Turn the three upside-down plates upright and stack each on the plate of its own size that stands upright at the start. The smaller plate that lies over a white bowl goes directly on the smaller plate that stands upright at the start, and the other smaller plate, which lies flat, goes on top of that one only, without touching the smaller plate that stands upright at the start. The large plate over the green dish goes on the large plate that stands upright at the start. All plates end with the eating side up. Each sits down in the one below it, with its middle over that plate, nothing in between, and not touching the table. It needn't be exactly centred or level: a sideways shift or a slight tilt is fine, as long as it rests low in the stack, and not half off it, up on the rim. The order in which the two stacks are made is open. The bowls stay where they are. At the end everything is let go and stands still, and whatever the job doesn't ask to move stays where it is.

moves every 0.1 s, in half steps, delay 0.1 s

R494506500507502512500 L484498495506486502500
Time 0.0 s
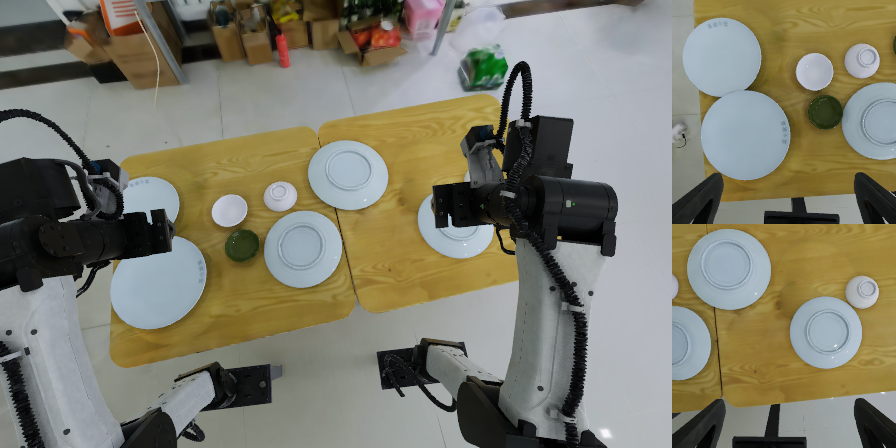C567 R554627315495588548599498514094 L416631302496589545599497515094

R486514499517504527500 L466496490514472503500
R476520499520504535500 L441494481520464505500
R464510502526504539500 L419484476524458507500
R459498510528500537500 L419476480526462509500
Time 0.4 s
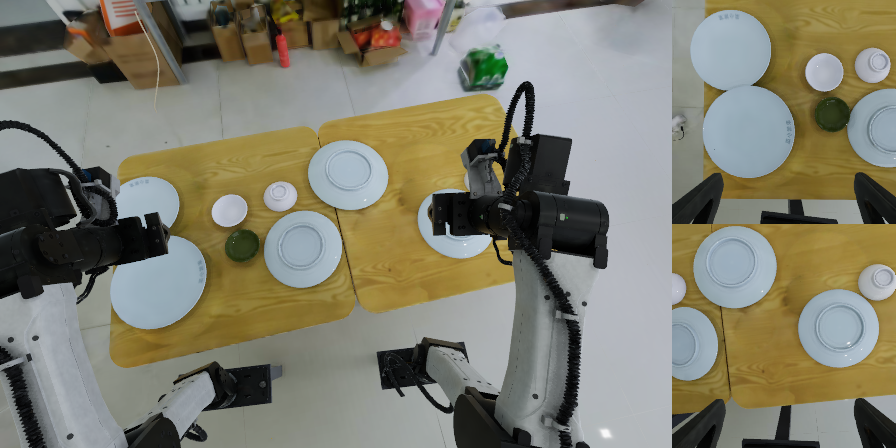C567 R553633313488586549599508511094 L412633299491588546597496525094

R455502512524500537500 L419478482524468509500
R455508512522500537500 L417482484522472509500
R451512510520500539500 L411482482522472509500
R463500512517500529500 L442482493518484509500
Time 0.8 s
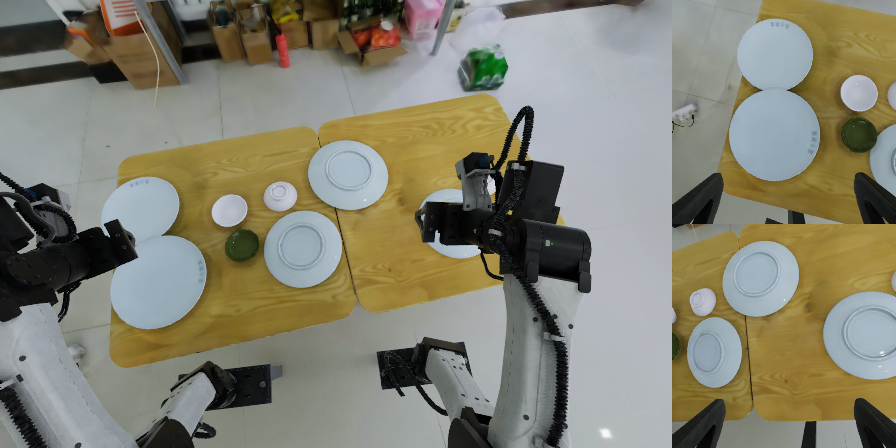C567 R547638312474580554597524511094 L397633294478585548589497545094

R461498512516500531500 L446480495519488511500
R455504512514498533500 L440480493521486511500
R448518503512498537500 L429480486521482513500
R440524501510496543500 L427478486523476515500
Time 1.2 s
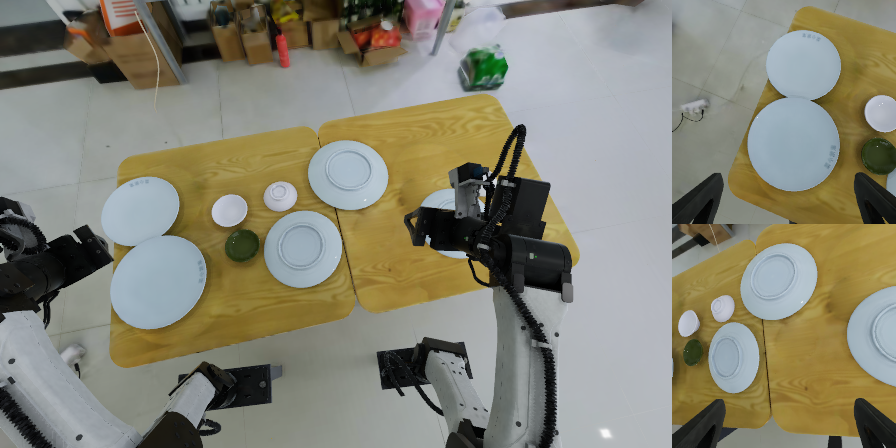C567 R543641312466575556593535510094 L388633291470582549583498555094

R428528500510494549500 L432474493525474519500
R440514505510494539500 L454474502523482517500
R440514505506492540500 L470472505519488513500
R438514507506492544500 L482470505515492511500
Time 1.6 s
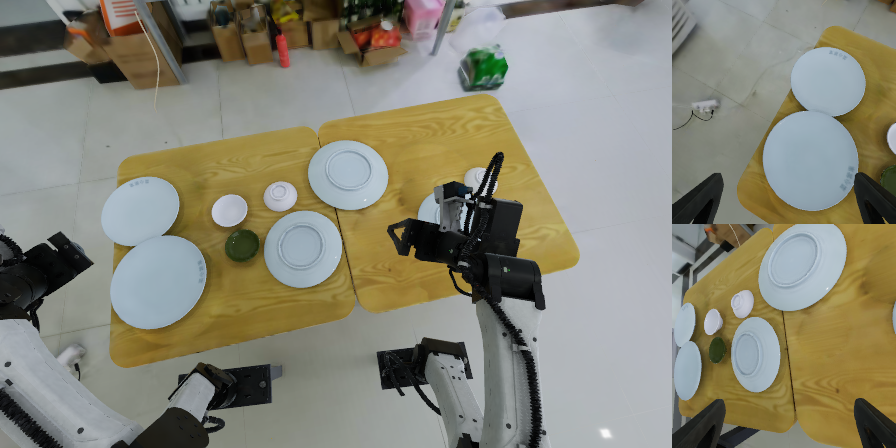C567 R534651310451568555584554509094 L377633288460577549575498566094

R446512503506492538500 L488474503512494509500
R442518501502490540500 L492476504512496509500
R440516503502488544500 L494478502510496508500
R434530499496486548500 L494478502510496506500
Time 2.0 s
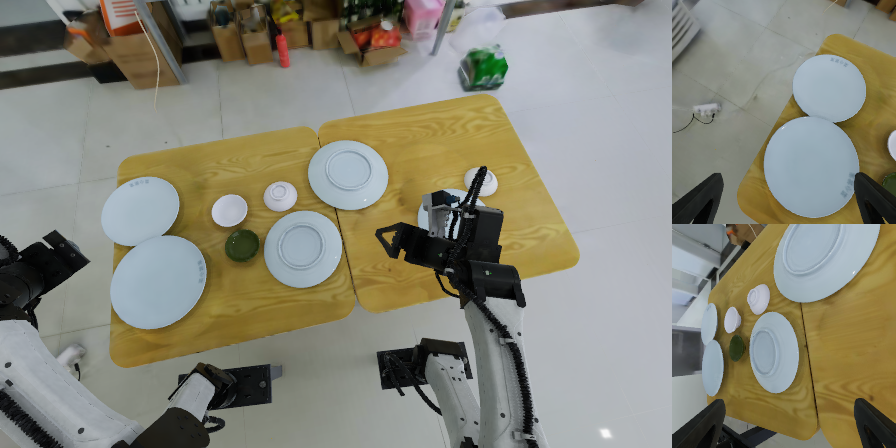C567 R527658310439560551573568507094 L376632289458576550575498566094

R434538497490484550500 L496482502508496506500
R438536501488482549500 L496490502506498504500
R442536503486482549500 L498496502
R458512504494486538500
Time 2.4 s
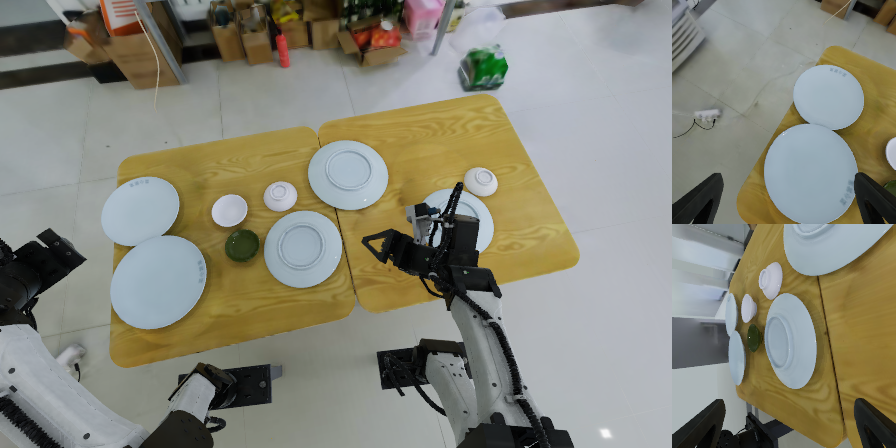C567 R519668308425551541557582501094 L375630289455572552574497567094

R464508502494484536500
R468504502496484534500
R470514499492484532500
R474516493493486526500
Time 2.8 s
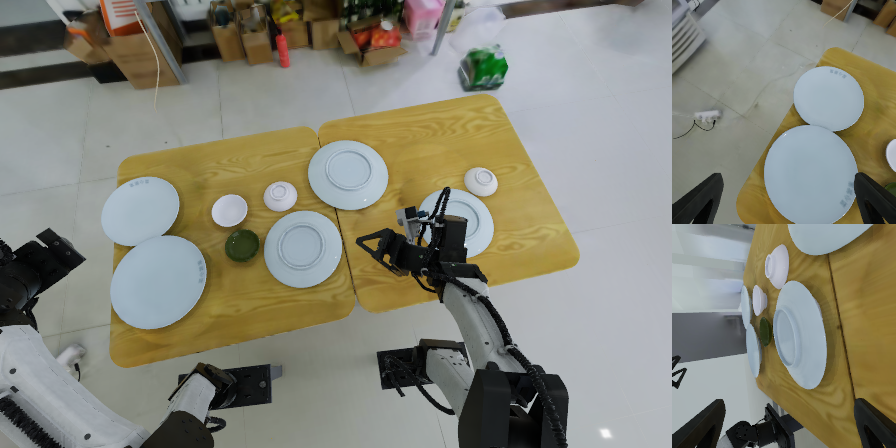C567 R515674308416542534544590496094 L375630289454572553574497568094

R480506497497486522500
R482504497499488518500
R484506495499488516500
R486504493501490514500
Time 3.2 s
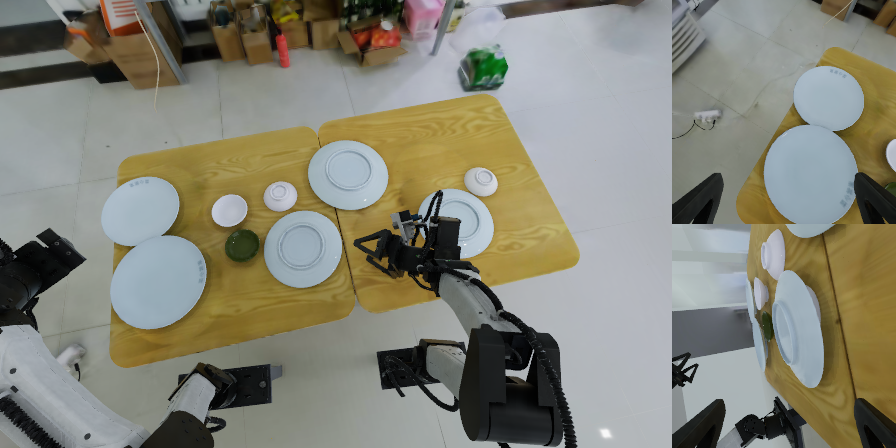C567 R514678309412537529537593492094 L375630289455572552574497568094

R486506491499490514500
R486508491499490512500
R486506491499490512500
R488502491502492510500
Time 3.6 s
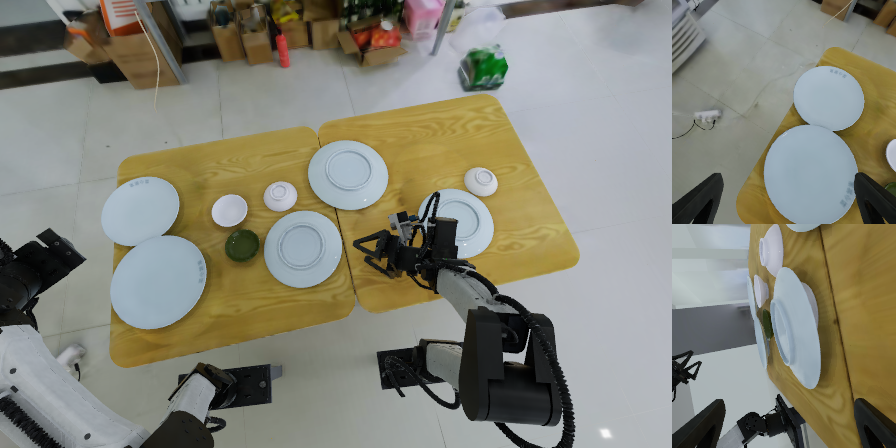C567 R513680309410535527534594491094 L375630289455572552574497568094

R489496489502492510500
R491494490502494508500
R491494490502494508500
R491494490500494508500
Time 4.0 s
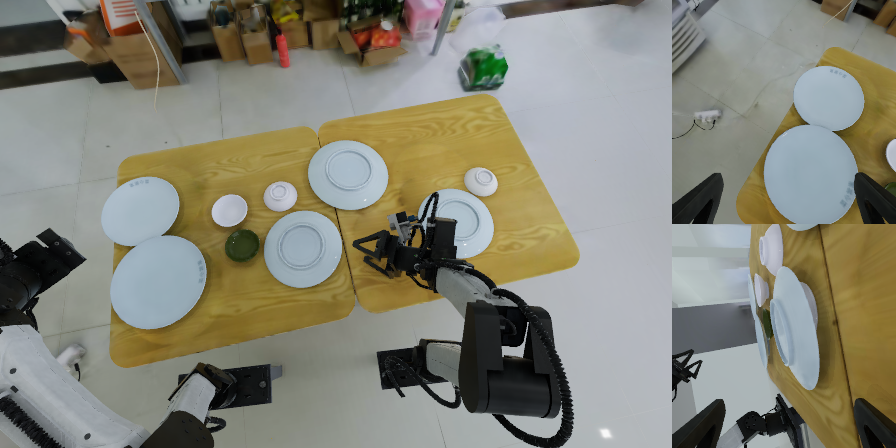C567 R513681309410534527533594492094 L375630289455572552574497568094

R491494490500494508500
R492494492500494506500
R494496494500496504500
R496498496
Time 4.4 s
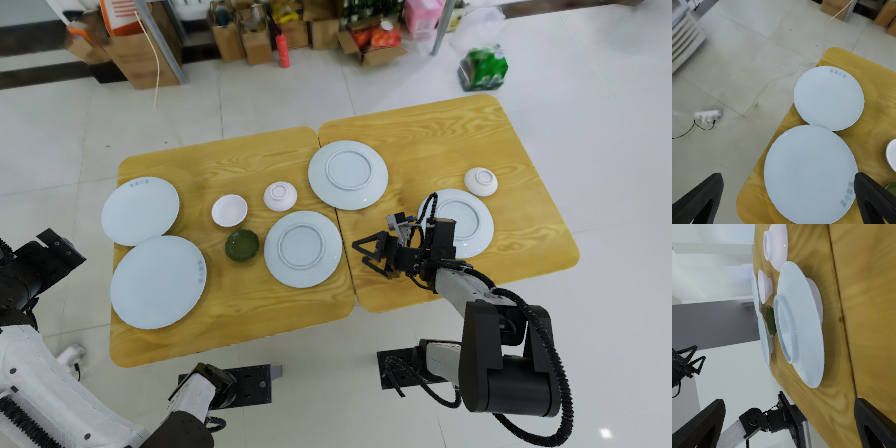C567 R512680308409532525531595493094 L375630289455572552574497568094

hold
hold
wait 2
R488514505
R476526507
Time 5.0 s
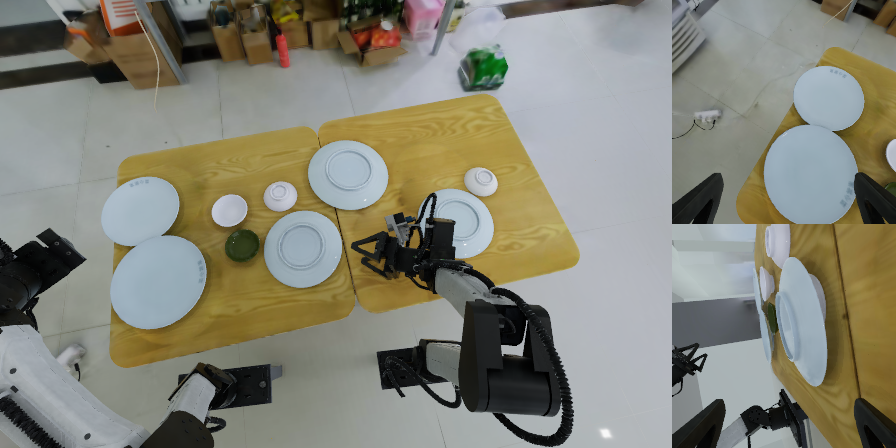C567 R511680307408531524530595493094 L375630289455572552574497568094

R463532512
R463528522
R464514536508508496500
R464504540510510496500
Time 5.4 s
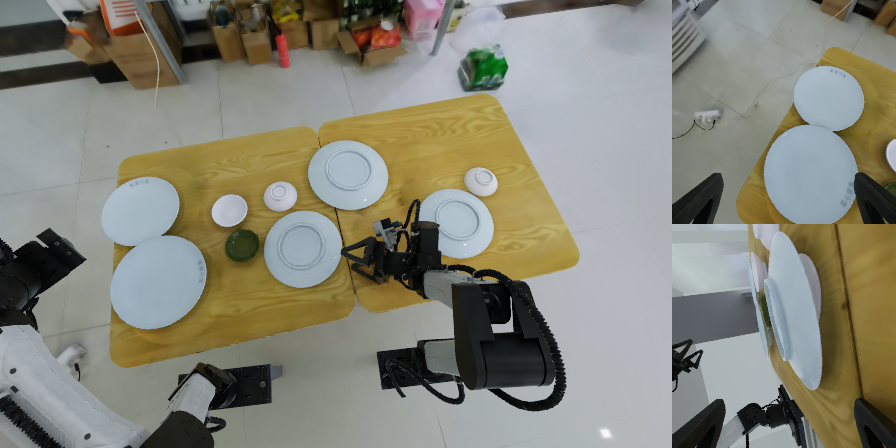C567 R505685305407530518529595490094 L375630289455572552574497568094

R478498539510512496500
R478496537508512496500
R480498535506512496500
R478500531504510496500
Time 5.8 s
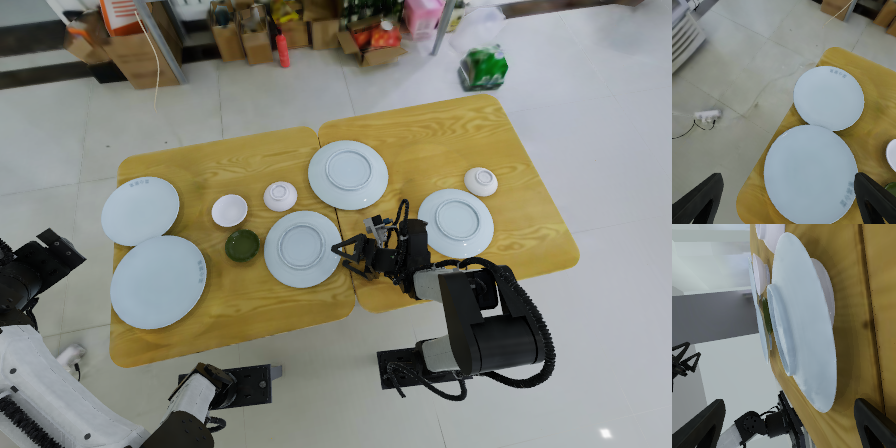C567 R499686307406530519529595492094 L375630289455572552574497568094

R487498529504512496500
R490496532506512496500
R490496532506512496500
R487498529506510496500
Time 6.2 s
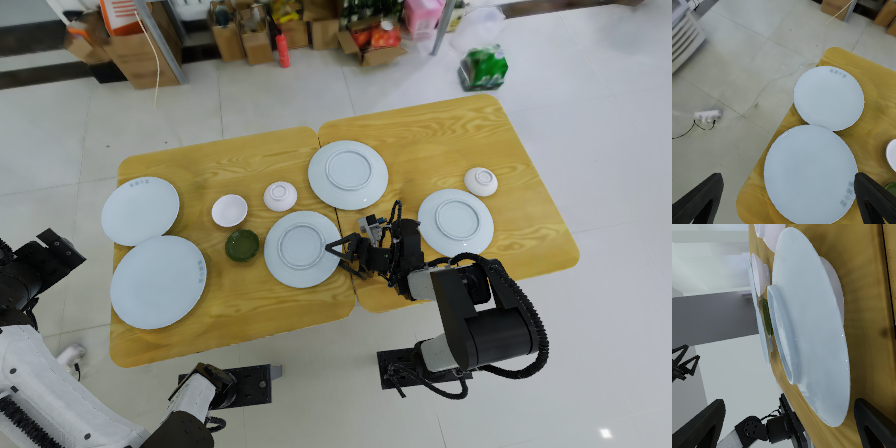C567 R496686308407530519529595491094 L375630289455572552574497568094

R486496531506510496500
R486496533508510496500
R490494536508510496500
R494494534508510496500
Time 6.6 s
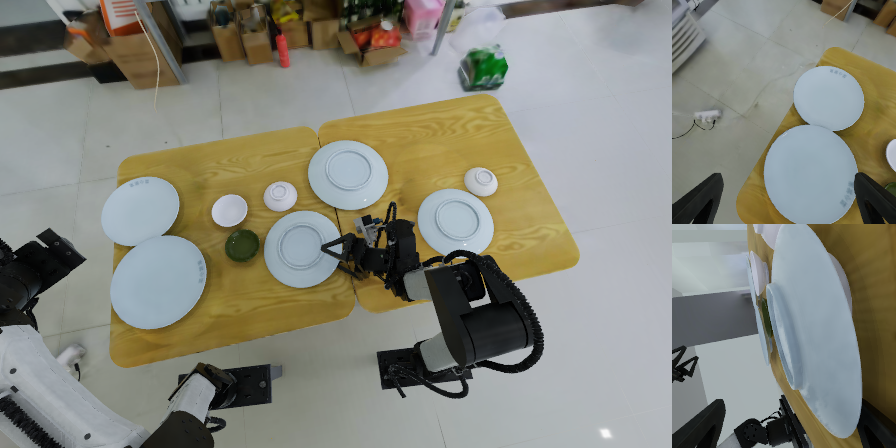C567 R494686308407531519529595491094 L375630289455572552574497568094

R498494534508510496500
R500494532508510496500
R500494532508510496500
R500494532508510496500
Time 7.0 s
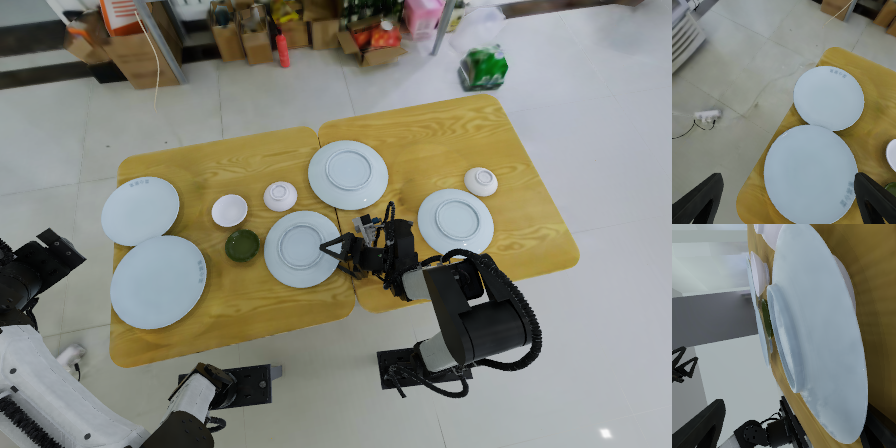C567 R493686308407531519529595491094 L375630289455572552574497568094

R501494526506508498500
R501494518504506498500
R500498508
R500498504
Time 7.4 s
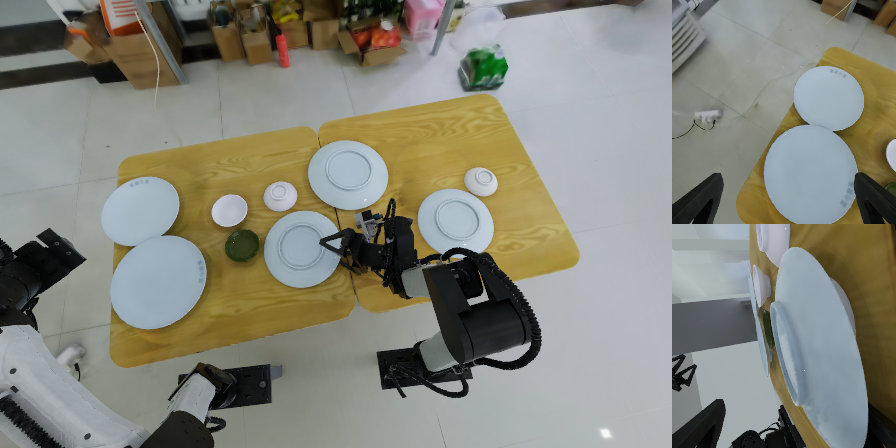C567 R493686312408532524531595492094 L375630289455572552574497568094

hold
hold
hold
R504486496504498510460
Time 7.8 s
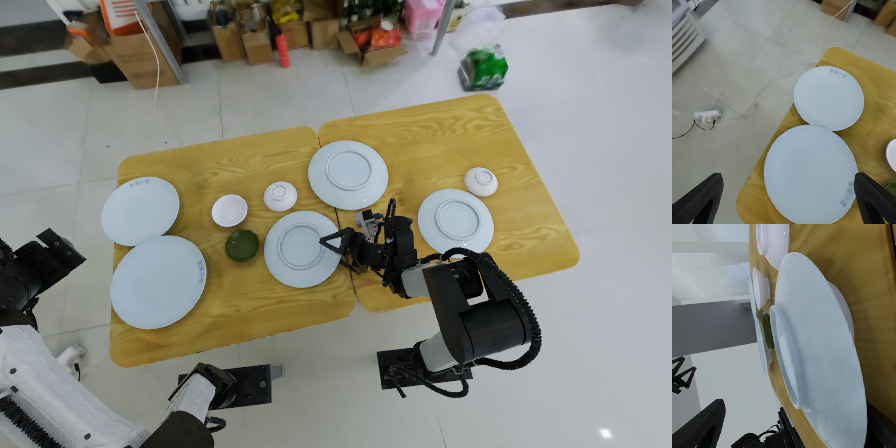C567 R493686312408532524531595492094 L375630289455572552574497568094

R508474496505498520460
R502456496507498526460
R496442492509496530460
R488438493511496531460
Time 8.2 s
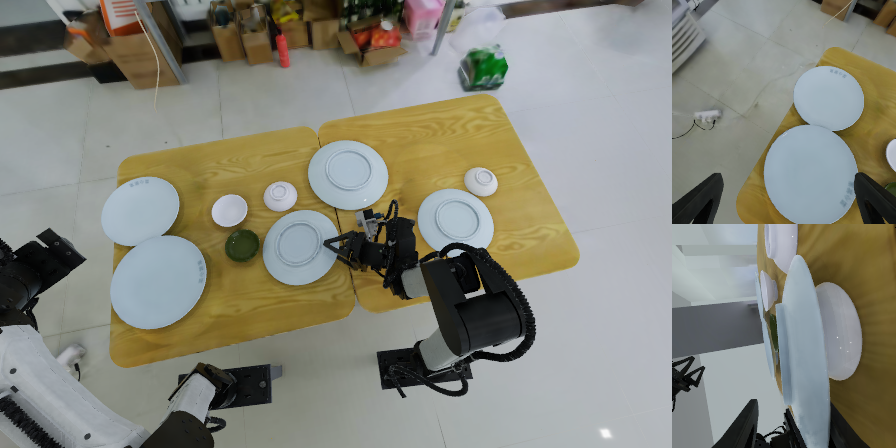C567 R493685313407528525526596492045 L375630289455572552574497568094

R486442493511494529475
R486458491509494522492
R489476489501496516495
R495494490496500508500
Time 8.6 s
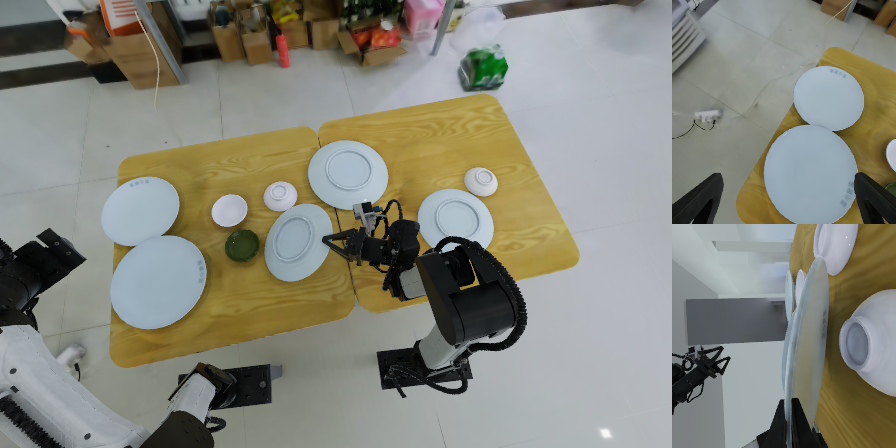C567 R491675314404511526512599500004 L375630289455572552574497568094

R496496490496500504500
R497486488
R499478488
R500448490516498497497
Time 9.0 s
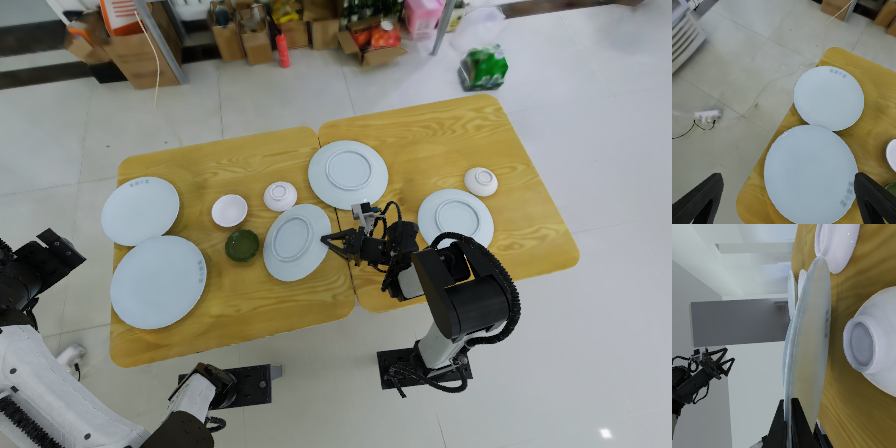C567 R490675314404510526510599497004 L375630289455572552574497568094

R501418488532498492497
R500398490551496486497
R498392496561496483497
R498406502561494479497
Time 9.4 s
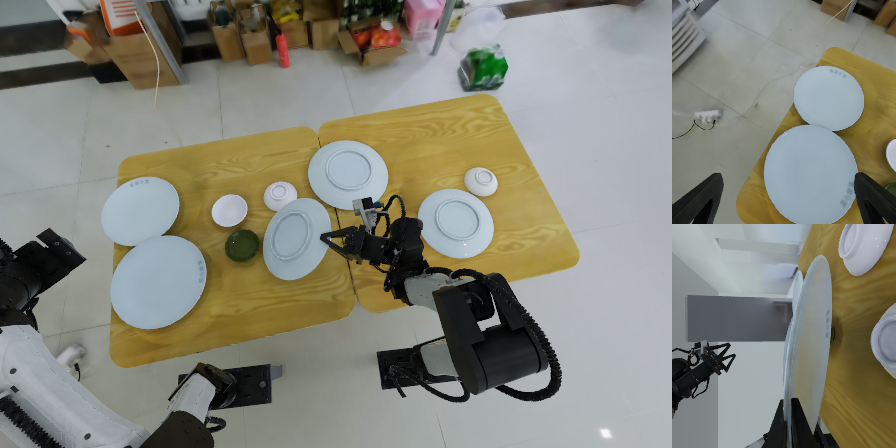C567 R491664313404511527514599509004 L375630289455572552574497568094

R500418502559496477497
R496426500559496477497
R492426500561494477497
R484426501563494477497
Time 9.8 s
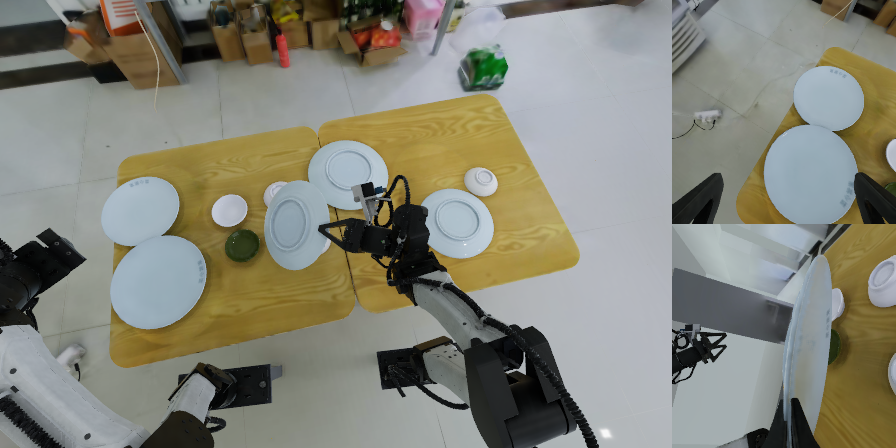C567 R490654313405515528524592533004 L375630289455572552574497568094

R478422503567492477497
R470420505571492479497
R466420506573492480497
R459420510575492482497
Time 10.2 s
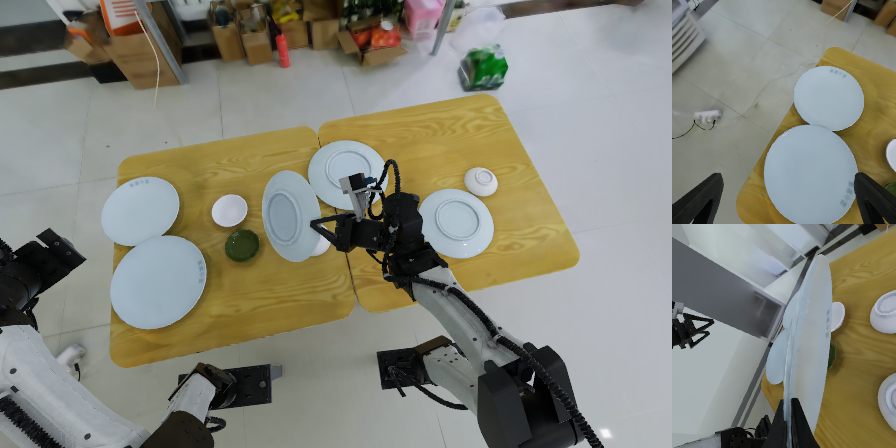C567 R486649313406521528533578553004 L375630289455572552574497568094

R453420512575492482497
R447424517577492482497
R441432521575492482497
R435442527573492482497
